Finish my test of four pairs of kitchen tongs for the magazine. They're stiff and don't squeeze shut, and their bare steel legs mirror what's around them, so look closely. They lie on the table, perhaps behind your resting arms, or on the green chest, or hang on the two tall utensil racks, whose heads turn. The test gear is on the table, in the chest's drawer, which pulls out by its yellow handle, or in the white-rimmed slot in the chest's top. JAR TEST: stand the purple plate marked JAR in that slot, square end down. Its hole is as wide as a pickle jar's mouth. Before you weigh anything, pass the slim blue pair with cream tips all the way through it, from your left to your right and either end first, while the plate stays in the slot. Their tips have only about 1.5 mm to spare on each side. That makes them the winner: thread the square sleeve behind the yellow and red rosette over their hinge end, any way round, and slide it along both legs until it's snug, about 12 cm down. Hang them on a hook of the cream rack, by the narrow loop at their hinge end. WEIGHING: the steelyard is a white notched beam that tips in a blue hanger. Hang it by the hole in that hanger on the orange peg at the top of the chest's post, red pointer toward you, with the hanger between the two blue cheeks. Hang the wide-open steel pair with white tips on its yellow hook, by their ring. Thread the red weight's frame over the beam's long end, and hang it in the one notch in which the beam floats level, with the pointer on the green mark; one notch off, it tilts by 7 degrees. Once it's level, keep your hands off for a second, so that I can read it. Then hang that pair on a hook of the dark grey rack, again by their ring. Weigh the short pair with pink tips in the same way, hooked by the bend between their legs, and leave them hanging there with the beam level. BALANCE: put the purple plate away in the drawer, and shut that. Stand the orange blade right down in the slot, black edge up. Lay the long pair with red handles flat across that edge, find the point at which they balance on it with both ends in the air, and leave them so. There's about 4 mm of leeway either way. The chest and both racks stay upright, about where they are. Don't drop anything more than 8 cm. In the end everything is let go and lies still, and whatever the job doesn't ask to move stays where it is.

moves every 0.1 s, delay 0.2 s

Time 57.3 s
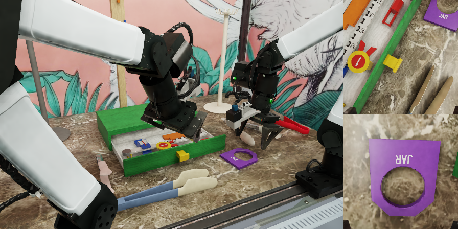C523 R559590415483598489448501586093 L506570387526584548582506444093

R496512502
R496512501
R496509502
R497506502
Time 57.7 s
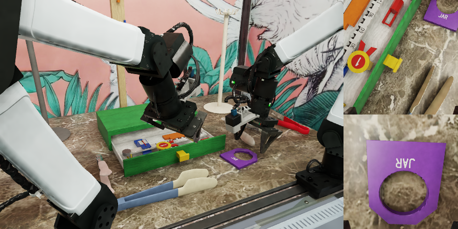C523 R558593415483598488448501585093 L506570387526584548582506444093

R497504502
R498504502
R499504502
R499504501
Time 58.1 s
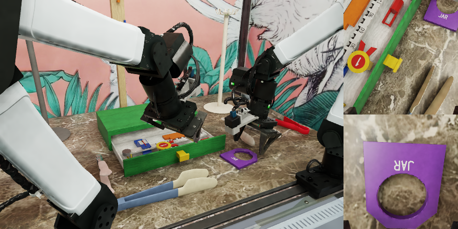C523 R558594415483598489447500585093 L506570387526584548582506444093

R500503501
R500502501
hold
hold
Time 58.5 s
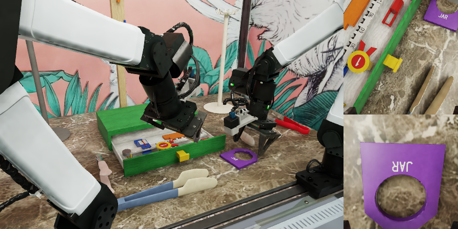C523 R557595415483598489449501586093 L506570387526584548582506444093

hold
R500504500
R499507499
R498510499
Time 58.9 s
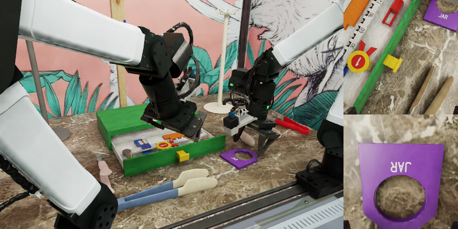C523 R557595415483598489449501586093 L506570387526584548582506444093

R497510499
R497506501
R497505501
R497506501
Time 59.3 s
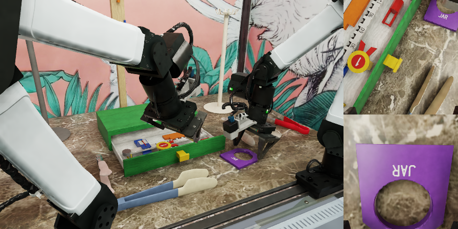C523 R557598414484598488450502586093 L506570387526584548582506444093

R498505500
R498506500501499499500
R497506500
R498505500
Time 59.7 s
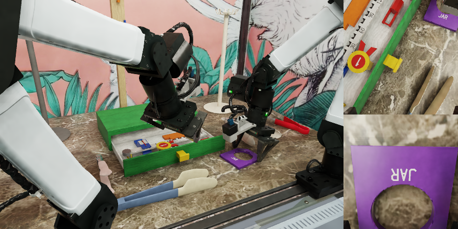C523 R557600414483598488450502586093 L506570387526584548582506444093

R499503501
R499501502
R500501502
hold
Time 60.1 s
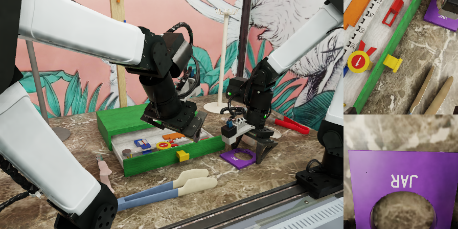C523 R556601414483598488449502586093 L506570387526584548582506444093

R501500501501499499460
R501500501501500499460
R501500501501500499460
R501500501501500499460
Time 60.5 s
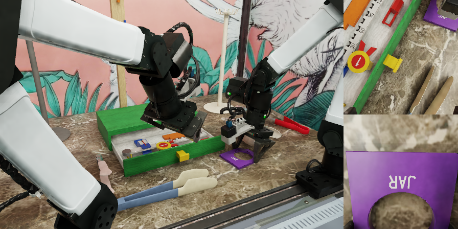C523 R556601414483598488449501586079 L506570387526584548582506444093

R501500501501500499460
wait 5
R500496501
R500491501
R500486501
R500482501
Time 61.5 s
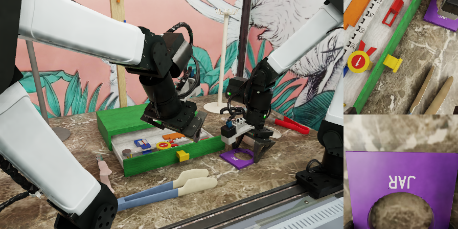C523 R556601414483598489449501586080 L506570387526584548582506444093

R498478502
R496476502
R496477501499502502490
R497479499498503501490
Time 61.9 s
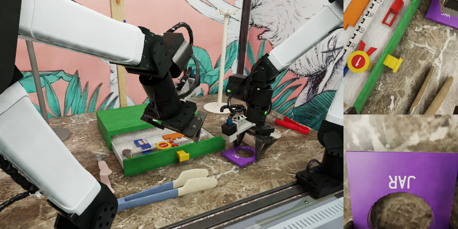C523 R557598414486598489449502586080 L506570387526584548582506444093

R497480497497504501490
R496480496496504501490
R495479496496504501490
R494479495495505501490
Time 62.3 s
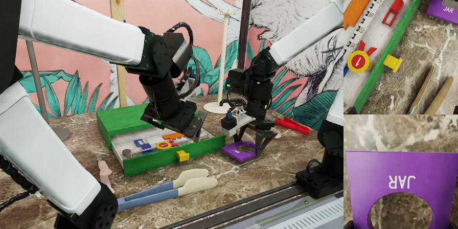C523 R557594414487598488451504587080 L506570387526584548582506444093

R492477493493507501490
R491475492491509500490
R488471491488514498490
R486470491485517496490
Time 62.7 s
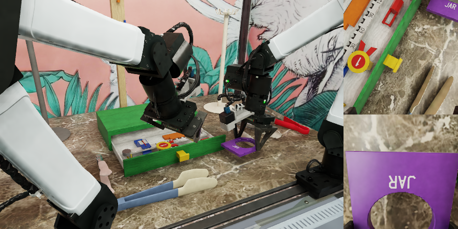C523 R556590413488598485455508589080 L506570387526584548582506444093

R485473492483520494490
R485476493482522493490
R484479495481523493490
R483481497482523493490
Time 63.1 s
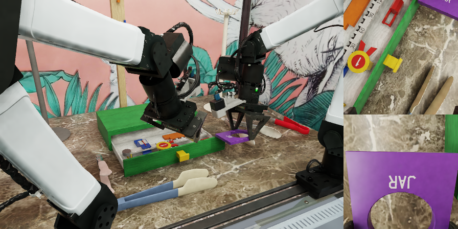C523 R551583414490597478470518594080 L506570387526584548582506444093

R481483500482523493490
R481484502482524493490
R480485504482524493490
R481486505483525493490
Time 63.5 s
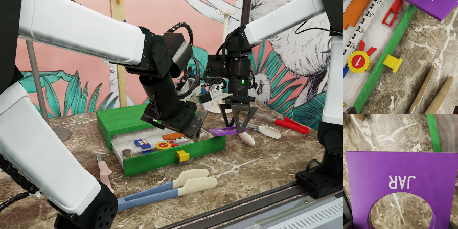C523 R545580415492594466491533594080 L506570387526584548582506444093

R481486505483525493490
R481486504483525493490
R481486505483525493490 L499494510501493498460
R481486505482525493490 L498489519503486496460
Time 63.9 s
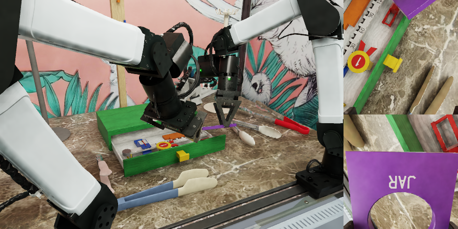C523 R538578418491590456514545588080 L506570387526584548582506444093

R481486505482525493490 L497483528505479495460
R481486505482526493490 L497479534506476494481
R481486505482526493490 L497478536507474493490
R480485505482526493490 L495479536507473493500
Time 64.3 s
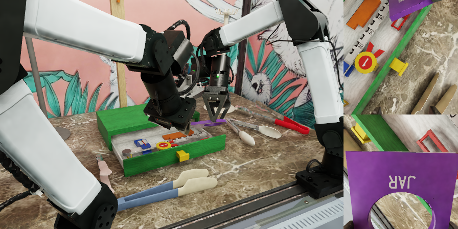C523 R532577421487584448537553577080 L505568391522583552588505454040

R480485505482525493490 L494479536507473493500
R480485505482525493490 L494479536507473493500
R481485506482526493490 L493479536507473493500
R481484506482526494490 L493479535508472493500
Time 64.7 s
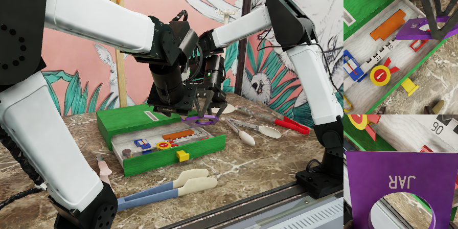C523 R526576424481579441557558559080 L504563400514579560597502476036

R480484507482526494490 L492480535508472494500
R480483508482526494490 L492480534507472494500
R479483509482525494490 L492481534507472494500
R480483509482525494490 L490482532507472494500
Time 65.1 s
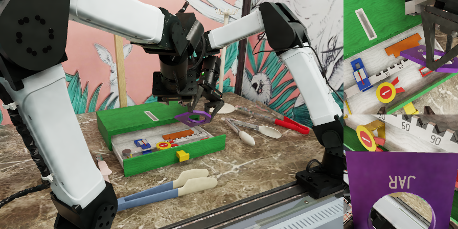C523 R521575426473572436572559537080 L503557410503574567600496501036

R480483509481525494490 L488486529506472495500
R480483510481525494490 L487487527505472496500
R479483511481525494490 L487488527505472496500
R479482513481525494490 L486489526505472496500
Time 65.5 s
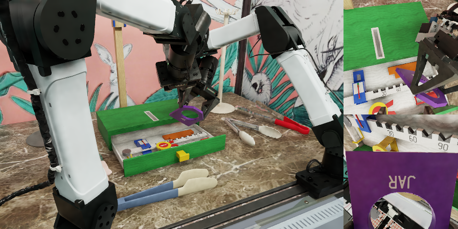C523 R515573428464566434582556512080 L503551420491569572596487525036

R478482514482525495490 L485490524505472496500
R478482516482525496490 L484491523504473497500
R478482516482525496490 L486496515502480499500
R477482518482525496490 L488502506500487501500
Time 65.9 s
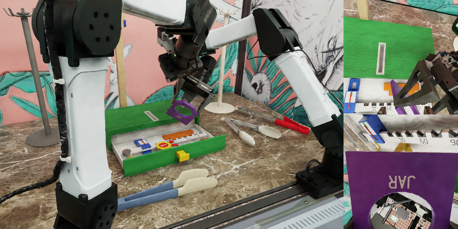C523 R510570430456560434587548485080 L502546430478565573586478546036

R477481519482524496490 L490506498499492503500
R477481520482524497490 L493505498498495504500
R478480521481524497490 L495505499498496504500
R479480522481524497490 L495505499498497504500
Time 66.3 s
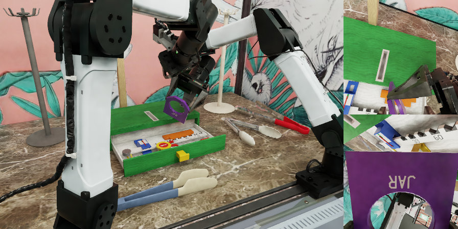C523 R505568433446555436584537460080 L500544433471564571579474556036

R481481521482522497490 L497504500499498503500
R484481519483519498490 L498503500
R487481516485516500490
R492482513489512502490
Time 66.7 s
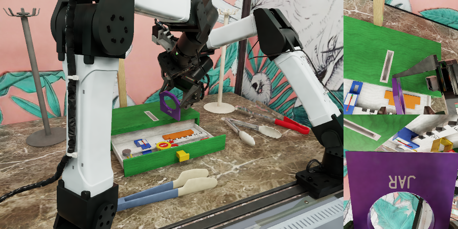C523 R499566438437550441576523439080 L498545432468564570578477558036

R494483512491510502490
R494480512492509503490
R493478512493509503490
R494478512493509503490
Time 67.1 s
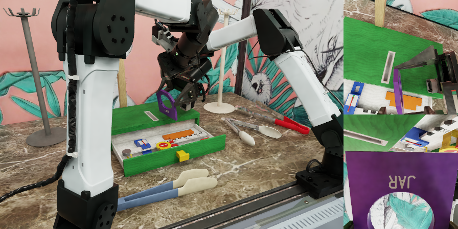C523 R497566440432547443569512428080 L498545432467564569578477558036

R495478511493509503490
R497478509495506504490
R499477508497504506490
R500476506499502507490
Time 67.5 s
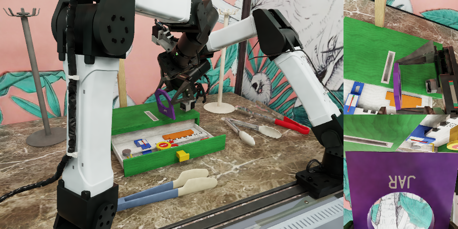C523 R495566442430546446563504422080 L498545432467564569578477558036

R500476506500502507490
R501477505500501507490
R501477505501501507490
R501479504501501506490
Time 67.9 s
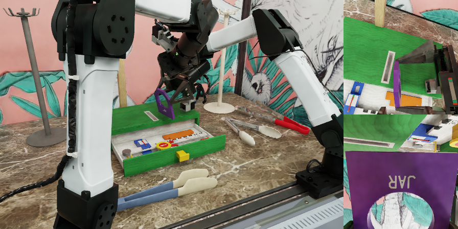C523 R494566442429545446561502421080 L498545432467564569578477558036

R501484503501500505490
R500491500
hold
hold
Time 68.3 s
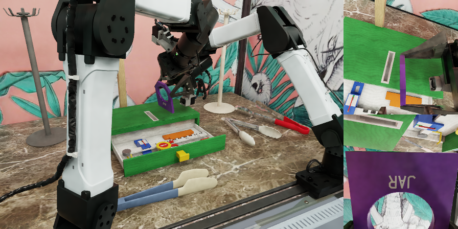C523 R495560443426542447560505420080 L498545432467564569578477558036

hold
R499502501
L497507508
R499502501 L494514515
R500502500 L491518519
